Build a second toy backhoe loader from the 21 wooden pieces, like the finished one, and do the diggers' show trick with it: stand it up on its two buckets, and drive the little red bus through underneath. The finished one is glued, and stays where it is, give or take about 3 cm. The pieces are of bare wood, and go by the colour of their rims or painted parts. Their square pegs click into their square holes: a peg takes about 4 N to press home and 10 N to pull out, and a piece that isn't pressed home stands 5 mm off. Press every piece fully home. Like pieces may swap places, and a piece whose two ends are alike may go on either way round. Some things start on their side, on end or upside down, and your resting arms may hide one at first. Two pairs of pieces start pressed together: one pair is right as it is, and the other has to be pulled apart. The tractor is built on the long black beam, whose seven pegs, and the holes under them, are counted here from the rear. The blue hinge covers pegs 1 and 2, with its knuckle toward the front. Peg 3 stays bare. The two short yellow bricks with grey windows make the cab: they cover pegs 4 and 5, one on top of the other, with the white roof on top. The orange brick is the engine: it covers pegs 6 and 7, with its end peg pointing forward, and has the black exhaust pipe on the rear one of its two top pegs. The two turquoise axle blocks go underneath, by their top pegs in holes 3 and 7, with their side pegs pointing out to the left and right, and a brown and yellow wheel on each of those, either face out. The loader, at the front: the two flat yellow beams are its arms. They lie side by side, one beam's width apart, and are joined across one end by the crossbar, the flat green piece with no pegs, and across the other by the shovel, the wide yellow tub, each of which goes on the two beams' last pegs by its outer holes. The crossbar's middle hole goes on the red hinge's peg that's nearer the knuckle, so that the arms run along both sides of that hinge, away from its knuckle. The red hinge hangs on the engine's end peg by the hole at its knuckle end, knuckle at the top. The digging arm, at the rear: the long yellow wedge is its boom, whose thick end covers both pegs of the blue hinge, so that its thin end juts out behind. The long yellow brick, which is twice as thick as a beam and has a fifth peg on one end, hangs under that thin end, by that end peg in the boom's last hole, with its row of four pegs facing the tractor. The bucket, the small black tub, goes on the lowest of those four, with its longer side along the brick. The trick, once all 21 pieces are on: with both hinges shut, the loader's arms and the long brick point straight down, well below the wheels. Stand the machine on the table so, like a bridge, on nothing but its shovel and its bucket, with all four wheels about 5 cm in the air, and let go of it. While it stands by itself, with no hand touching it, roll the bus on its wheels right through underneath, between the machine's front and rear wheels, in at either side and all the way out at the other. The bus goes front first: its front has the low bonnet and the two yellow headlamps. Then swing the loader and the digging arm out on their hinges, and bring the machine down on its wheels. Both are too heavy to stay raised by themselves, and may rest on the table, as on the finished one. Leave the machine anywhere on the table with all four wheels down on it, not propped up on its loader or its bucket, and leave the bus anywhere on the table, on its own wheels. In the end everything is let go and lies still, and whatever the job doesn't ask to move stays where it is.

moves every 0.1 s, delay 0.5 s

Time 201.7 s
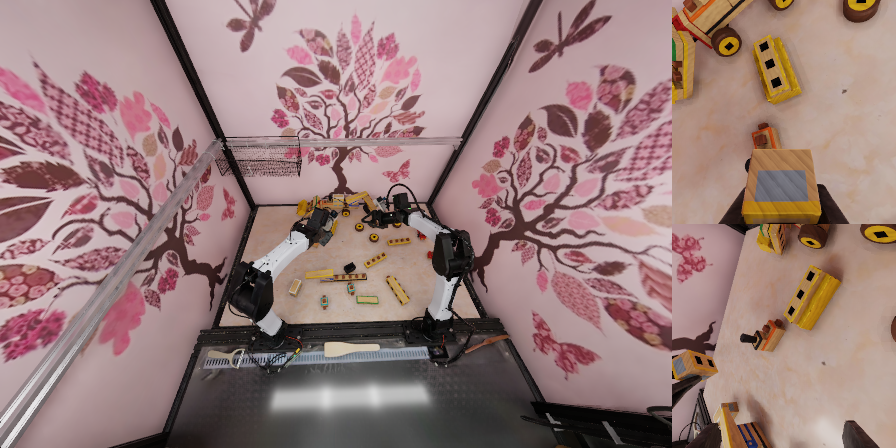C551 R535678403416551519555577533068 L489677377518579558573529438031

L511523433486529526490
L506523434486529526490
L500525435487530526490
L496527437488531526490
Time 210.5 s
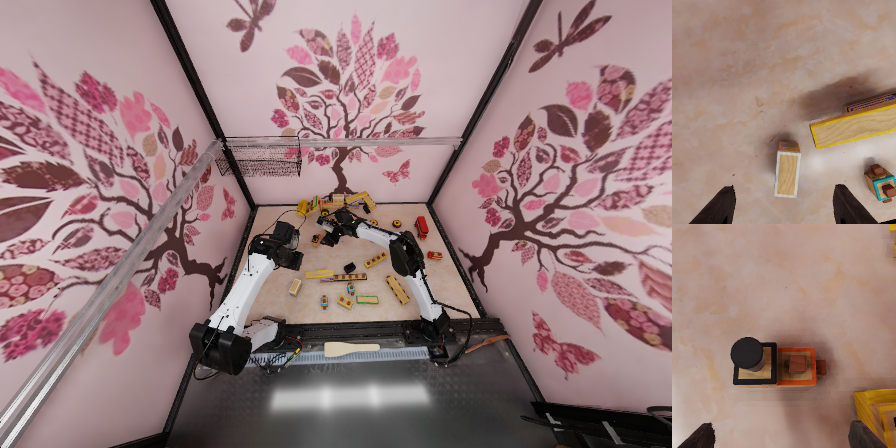C551 R480701394436574522532499595075 L456674341511593535597498475054

R497499498 L502485514510499497500
R498499498 L502485514510499497500
R498499498 L502486513509499498500
R498499498 L502489510507499499500
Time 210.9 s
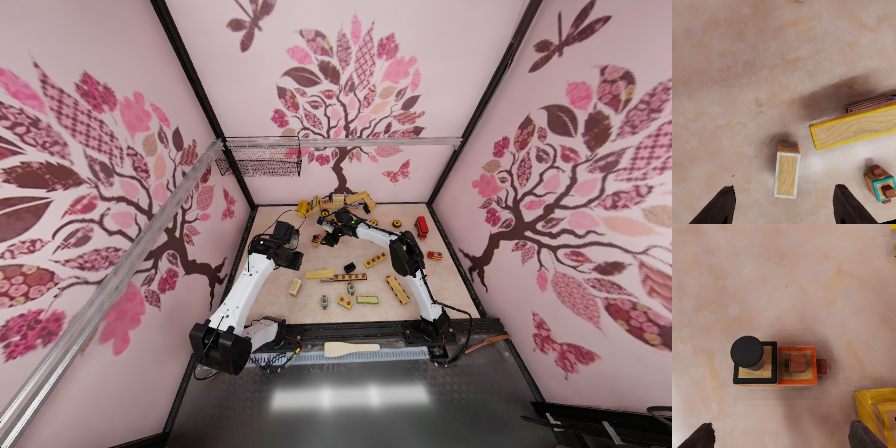C551 R480701394436574522532499595075 L456674341512593535597497475054

R498499498 L502493507504499499500
R498499498 L501494505503499499500
R498499498 L501494505
R498499498 L501495504
L501495504
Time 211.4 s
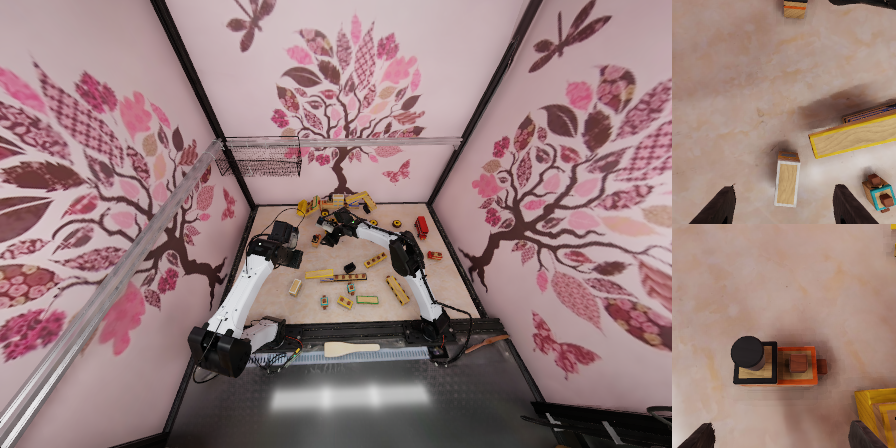C551 R480701394436574522532499595075 L456672343513591540597497475054

L501495504
L501495504
L501495503
L501495503
